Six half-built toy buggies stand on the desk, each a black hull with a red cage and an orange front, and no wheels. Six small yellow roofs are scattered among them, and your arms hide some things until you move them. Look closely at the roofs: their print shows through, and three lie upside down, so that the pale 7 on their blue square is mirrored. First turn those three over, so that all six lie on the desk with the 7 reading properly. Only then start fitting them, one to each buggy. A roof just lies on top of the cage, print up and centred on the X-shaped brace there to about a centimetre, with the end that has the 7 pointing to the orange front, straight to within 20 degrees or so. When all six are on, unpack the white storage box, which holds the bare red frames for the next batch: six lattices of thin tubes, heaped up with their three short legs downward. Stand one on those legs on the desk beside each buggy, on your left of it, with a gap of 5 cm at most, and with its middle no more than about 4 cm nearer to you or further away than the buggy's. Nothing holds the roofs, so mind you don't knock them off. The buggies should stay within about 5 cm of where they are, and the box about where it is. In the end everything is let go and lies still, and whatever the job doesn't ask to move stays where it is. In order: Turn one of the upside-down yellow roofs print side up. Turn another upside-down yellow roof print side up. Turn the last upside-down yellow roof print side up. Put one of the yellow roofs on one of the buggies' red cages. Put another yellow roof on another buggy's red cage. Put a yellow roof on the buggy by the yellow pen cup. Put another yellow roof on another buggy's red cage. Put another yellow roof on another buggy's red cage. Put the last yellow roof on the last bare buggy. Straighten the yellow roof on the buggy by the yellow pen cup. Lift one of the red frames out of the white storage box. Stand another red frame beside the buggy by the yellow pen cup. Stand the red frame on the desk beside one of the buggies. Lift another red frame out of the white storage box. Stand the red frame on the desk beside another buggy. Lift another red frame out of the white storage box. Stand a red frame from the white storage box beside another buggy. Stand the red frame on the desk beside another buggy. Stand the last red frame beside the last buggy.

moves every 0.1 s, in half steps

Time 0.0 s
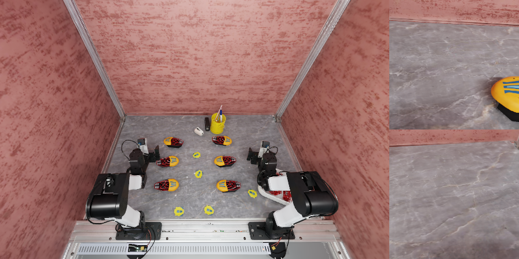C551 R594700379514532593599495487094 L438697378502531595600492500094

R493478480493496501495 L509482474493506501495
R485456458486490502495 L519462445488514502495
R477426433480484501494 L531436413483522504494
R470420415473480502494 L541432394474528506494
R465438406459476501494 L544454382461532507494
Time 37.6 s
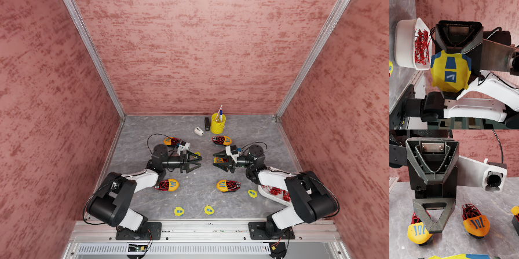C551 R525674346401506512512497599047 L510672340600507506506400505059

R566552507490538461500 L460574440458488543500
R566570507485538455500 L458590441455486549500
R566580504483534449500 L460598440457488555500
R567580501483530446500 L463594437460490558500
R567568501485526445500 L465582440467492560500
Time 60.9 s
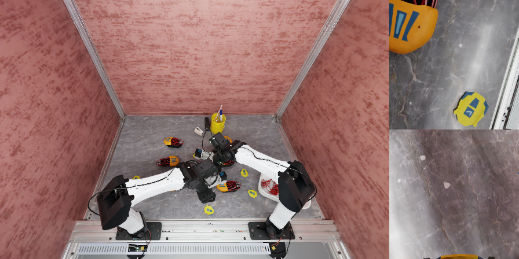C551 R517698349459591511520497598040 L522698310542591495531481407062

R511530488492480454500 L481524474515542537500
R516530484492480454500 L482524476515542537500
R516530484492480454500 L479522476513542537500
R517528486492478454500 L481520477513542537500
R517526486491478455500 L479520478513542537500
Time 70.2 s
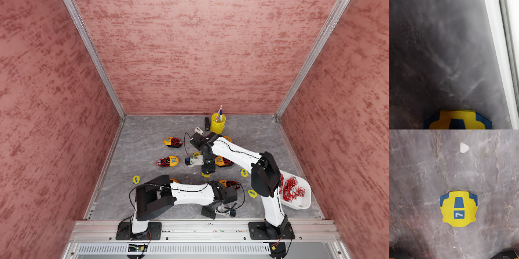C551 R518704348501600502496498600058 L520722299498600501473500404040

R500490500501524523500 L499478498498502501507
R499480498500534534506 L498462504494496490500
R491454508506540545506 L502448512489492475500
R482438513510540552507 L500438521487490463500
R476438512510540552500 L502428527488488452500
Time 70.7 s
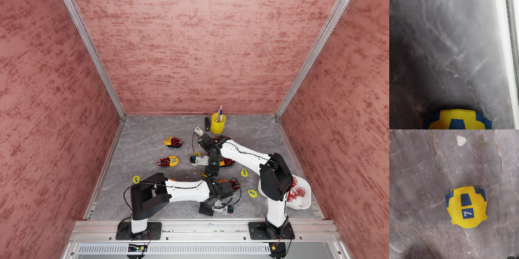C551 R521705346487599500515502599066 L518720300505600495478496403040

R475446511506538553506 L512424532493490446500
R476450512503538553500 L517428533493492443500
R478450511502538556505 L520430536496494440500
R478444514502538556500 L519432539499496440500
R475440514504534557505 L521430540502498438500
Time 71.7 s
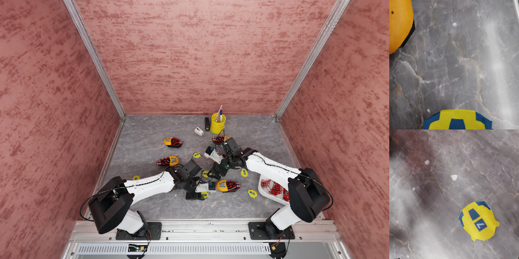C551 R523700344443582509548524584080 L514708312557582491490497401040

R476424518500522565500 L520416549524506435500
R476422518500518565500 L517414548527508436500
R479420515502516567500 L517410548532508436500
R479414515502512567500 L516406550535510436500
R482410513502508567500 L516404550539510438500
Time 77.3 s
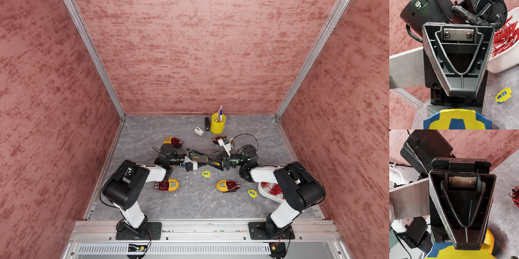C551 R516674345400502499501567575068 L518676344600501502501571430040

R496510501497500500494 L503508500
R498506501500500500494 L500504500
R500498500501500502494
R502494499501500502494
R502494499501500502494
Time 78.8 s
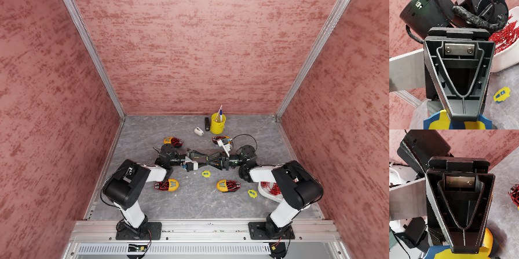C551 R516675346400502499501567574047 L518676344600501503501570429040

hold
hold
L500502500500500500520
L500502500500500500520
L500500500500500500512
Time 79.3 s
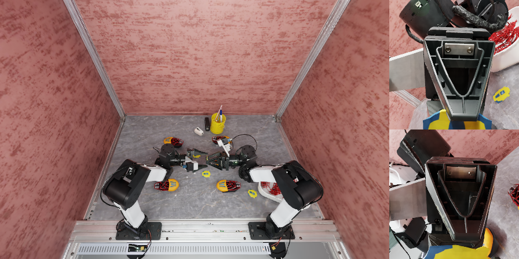C551 R516676346400502499501567574047 L518676344600501503501570429059

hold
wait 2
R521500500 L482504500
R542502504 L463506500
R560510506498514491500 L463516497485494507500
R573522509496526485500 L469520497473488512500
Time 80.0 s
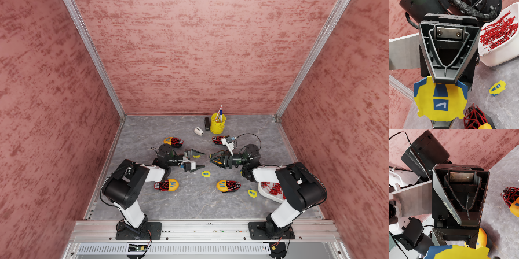C551 R521674348400503504505567574047 L514679345600504504501566425059

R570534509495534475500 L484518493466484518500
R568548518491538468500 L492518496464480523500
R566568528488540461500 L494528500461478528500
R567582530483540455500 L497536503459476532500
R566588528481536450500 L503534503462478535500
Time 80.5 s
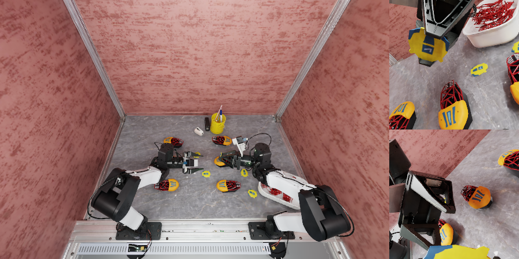C551 R534676351406520528534564569047 L513684345597521513502546411059

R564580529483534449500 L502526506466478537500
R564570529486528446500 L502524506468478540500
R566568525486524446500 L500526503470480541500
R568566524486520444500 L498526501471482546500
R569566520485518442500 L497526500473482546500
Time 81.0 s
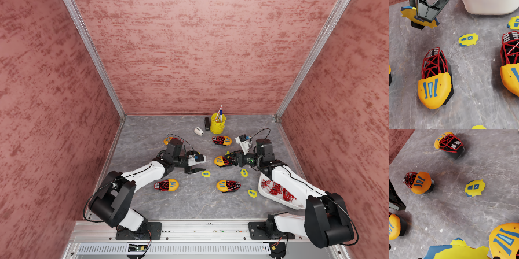C551 R544684358423548542563552557047 L515688346587547517504527404059

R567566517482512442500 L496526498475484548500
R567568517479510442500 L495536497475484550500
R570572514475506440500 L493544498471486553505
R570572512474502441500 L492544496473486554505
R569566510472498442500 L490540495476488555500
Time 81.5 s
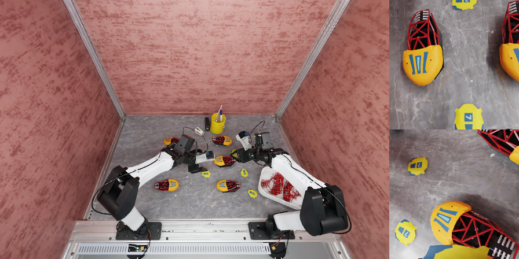C551 R555690364446574541581531549047 L518693347568572514506514401063

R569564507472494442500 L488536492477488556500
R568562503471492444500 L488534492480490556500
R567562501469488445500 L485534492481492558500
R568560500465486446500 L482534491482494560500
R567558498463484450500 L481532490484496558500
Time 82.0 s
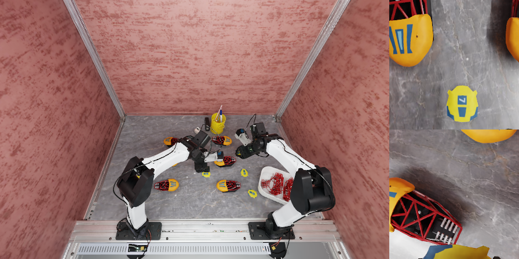C551 R563696369470590530586512550047 L520698348543590508506506400064

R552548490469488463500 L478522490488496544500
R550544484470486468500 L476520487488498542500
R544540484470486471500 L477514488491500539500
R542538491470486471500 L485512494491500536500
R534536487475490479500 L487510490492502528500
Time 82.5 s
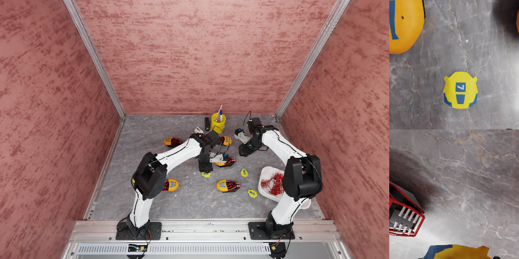C551 R571700373489598517583500556047 L520702348519598503506502400064

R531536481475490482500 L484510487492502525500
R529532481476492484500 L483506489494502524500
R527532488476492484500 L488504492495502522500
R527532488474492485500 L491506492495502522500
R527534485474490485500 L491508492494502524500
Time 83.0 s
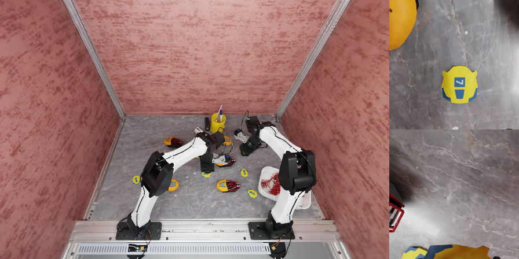C551 R574702374497599511580496559047 L519704348508600502505501400064

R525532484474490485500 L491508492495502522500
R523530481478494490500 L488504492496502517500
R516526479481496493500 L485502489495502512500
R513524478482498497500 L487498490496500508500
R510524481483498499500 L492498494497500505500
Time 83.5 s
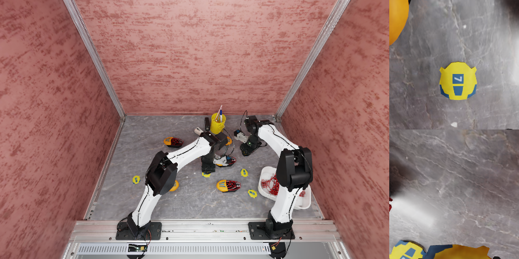C551 R576703374502600507578494562047 L519705347500600500504500400064

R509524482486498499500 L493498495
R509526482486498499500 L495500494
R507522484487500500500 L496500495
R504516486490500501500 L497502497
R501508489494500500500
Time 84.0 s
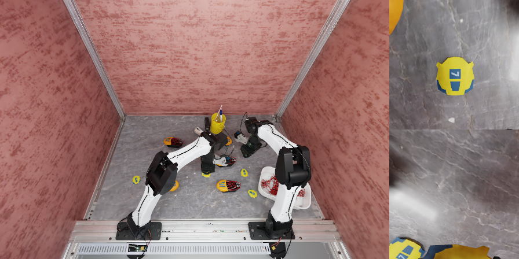C551 R577706372503600501578497563047 L518704347499600499504499400064

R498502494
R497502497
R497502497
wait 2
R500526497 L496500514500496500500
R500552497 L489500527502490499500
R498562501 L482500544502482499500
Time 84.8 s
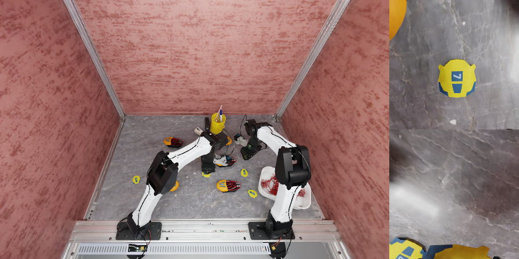C551 R578710370504600498578499563047 L518705348499600499505499400064

R496562511 L473498554502476499500
R496550519507500502500 L467498567502472499500
R496542519508500504500 L465498567502470499500
R496532519508500504500 L464498562500470500500
R496526517507500502500 L465500558500472500500
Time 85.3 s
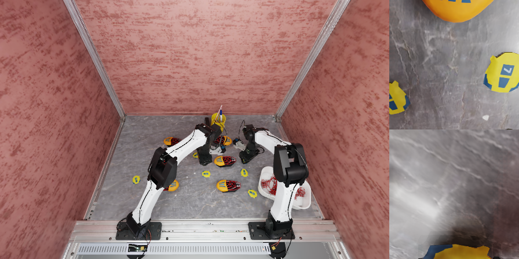C551 R578719370503600498578499563047 L514705361500600501521501402064

R494522515505500503500 L467498560500470500500
R495520512 L464500559500470500500
R498514510504500502518 L464500559500470500500
R496510508504500502518 L461500559498470501500
R499510508503500500511 L463500558498470501500
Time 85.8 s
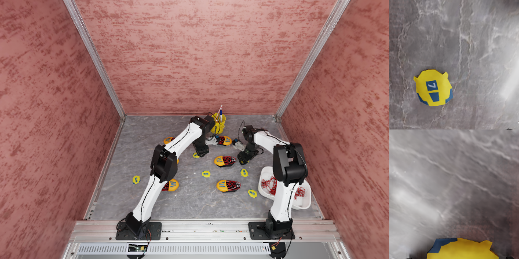C551 R577721370501600498578500563064 L509704374502600503538502407064

R502510509 L461500556498470501500
R502490506 L466502531496478501500
R502470506 L475502511494486502500
R499456496504516499500 L482502494493492504500
R496440483504532499500 L492500496497496503500
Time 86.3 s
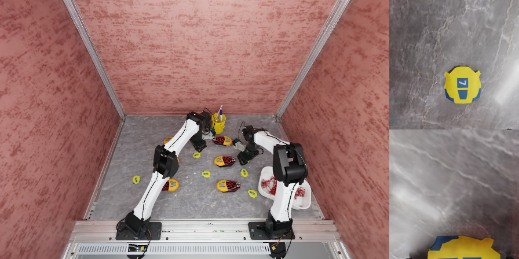C551 R577721370502600497578501562064 L505704380501600503547502412064

R494430471506546498500 L493502498
R490426461506552498500 L494502500
R487436448504556499500 L494502500
R485448442502558499500 L494502500
R488456442502556499500 L496502501
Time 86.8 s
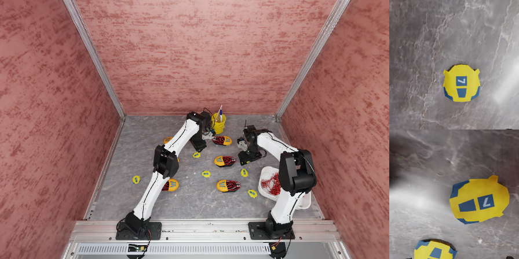C551 R576711362502600498594499535064 L505704380501600502548501412064

R488460452503552497500 L496502501
R490462461503544497500
R495470475504532499500
R496472480504528499500
R496474480504524499500
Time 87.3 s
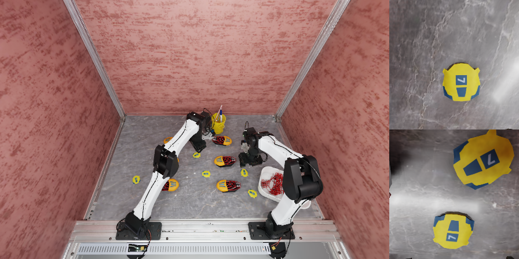C551 R574708356502600497599498516064 L505705379500600501548501412064

R495474478504522499500
R493472480504520499500
R493472480504520499500
R494474481504520499500
R496476483503516500500
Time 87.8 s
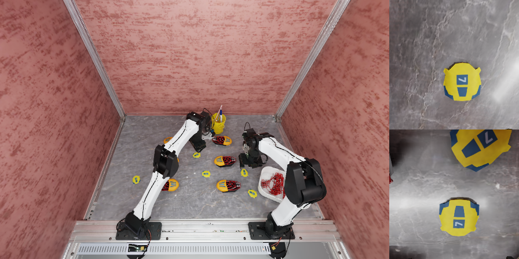C551 R573707353502600497600498505064 L505705379500600501548501412064

R498478488503512500500
R499480493504508499500
R498482494504506499500
R499482496506504500500
R499482496
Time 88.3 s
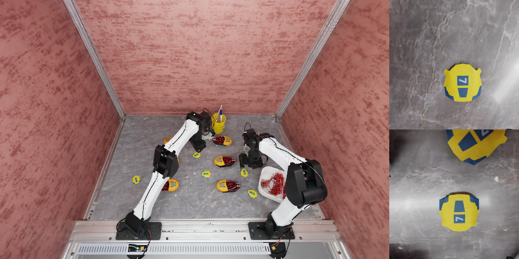C551 R573706351502600497600498500064 L505705380500600502548501412064

R499484496
R499490498
hold
hold
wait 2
R504524502499498498496 L503518495497498500500
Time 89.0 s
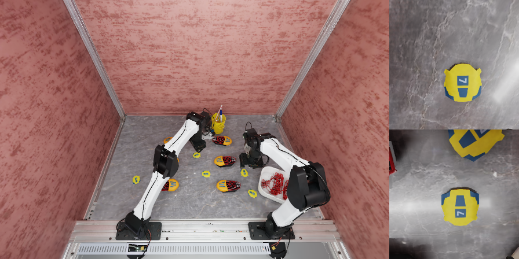C551 R573704351502600499600498499063 L505705380500600501548501412064

R506546500 L502538490
R507560502 L504548489496496501500
R505562509502496499500 L510534499
R503556519504496499500 L519512513510496494500
R502548521506494500500 L517506511509496495500
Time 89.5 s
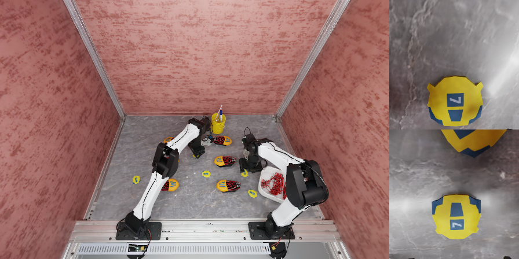C551 R574713349503600497600497499060 L503717377496600495550498413064

R501540520506496500500 L516500510508496494500
R501534517 L512498508508498494500
R502532514 L510504502505498496500
R502530514 L510500502505500496500
R502530512 L514494507506500495500
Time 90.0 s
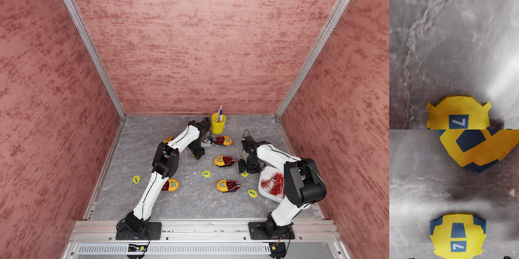C551 R574717350502600498600498500060 L503721377497600496551498414064

R502530512 L511496504506500495500
R502526509 L510494502505500496500
R502520509 L508490501
R502516509 L508490501
R502514509 L510490499
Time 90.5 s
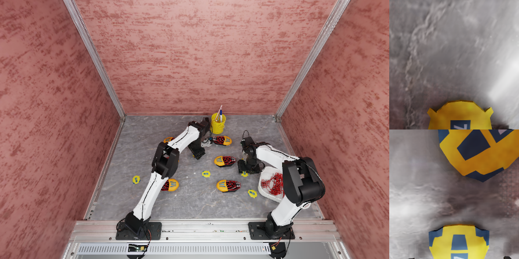C551 R574719350502600499600498500060 L503722378498600497551499414064

R504514507 L510490499
R504514505 L510490499
R504510505 L507490502
R503506503 L504492499
L503492500
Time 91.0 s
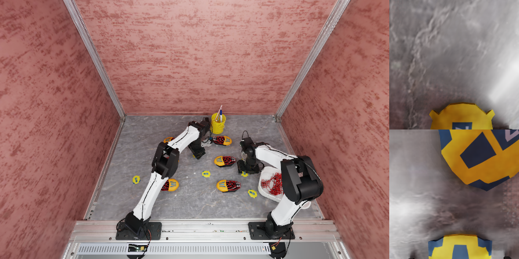C551 R574721351502600499600498501060 L504722378498600498551499414064

L503492500
L503492500
L503494500
L503494500
L502496499
L502496499
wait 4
R502506499 L502506499
R502512499 L503510497
R502516499500500500495 L503516497
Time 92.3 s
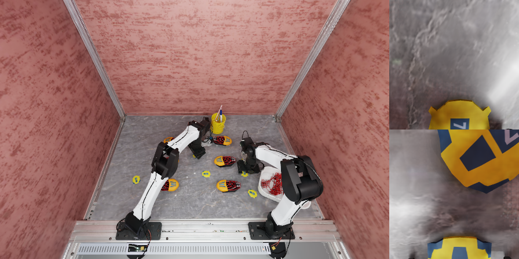C551 R574721351502600499600498502059 L504721378499600498551499414064

R503520500500500500495 L502520499
R506522498499500498494 L500522497
R507524496 L500520500
R506524495499500498494 L500518500500500500495
R507520496499500498494 L500516500500500500495
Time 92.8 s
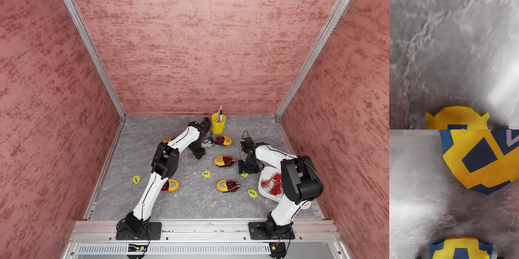C551 R574721351502600500600498502052 L504722378499600499551499414062

R506520495496500498494 L499516498500500500494
R505520493496500498494 L499516498500500500494
R505520493496500498494 L499516498498500501494
R504520492496500498494 L500516497498500501494
R504520492 L499516496498500501494
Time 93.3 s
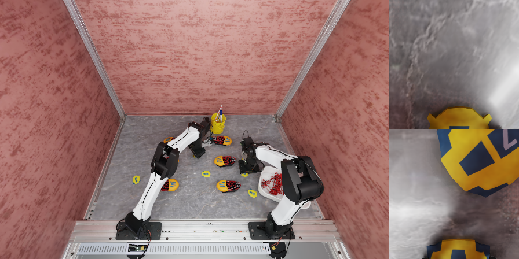C551 R574721352502600500600498502041 L505722378500600500551500414050

R504520492 L499514496498500501494
R504520492 L499514496496500501494
R504520492 L499514496496500501494
R504520492 L499514496496500501494
R504520492 L499514496497500503495
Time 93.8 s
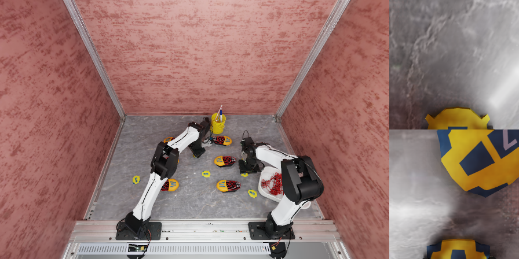C551 R574721352502600500600498502041 L505722378500600501551501414041

R504520492 L499514496
R504520492 L499514496
R504520492 L499512496
R504502492496500498495 L497502497497500503495
R502482493496500498495 L499494496497500503507
R499466496496516498495 L495476494
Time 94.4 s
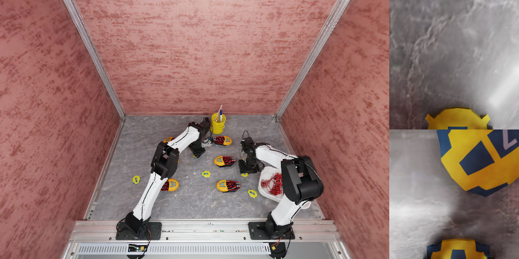C551 R574721351502600499600498501040 L505722378500600500551500414040

R496450501496532498507 L492460494497502503500
R488440510500544500500 L481438490498508501500
R483438514503552500500 L471420493502512499500
R482440510503556500500 L455408491503514497500
R479440510500556500500 L448392489507518496500
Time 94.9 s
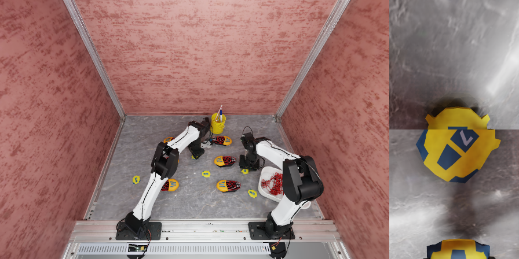C551 R573714353502600497597497476040 L502719374497600494547496412040

R472440513503556500500 L433382489510518494500
R470440515503558500500 L424382488512518495500
R466450513500558500500 L419398485512520495500
R466456513497558500500 L418414483512520495500
R465464517497558500500 L415430480510522497500
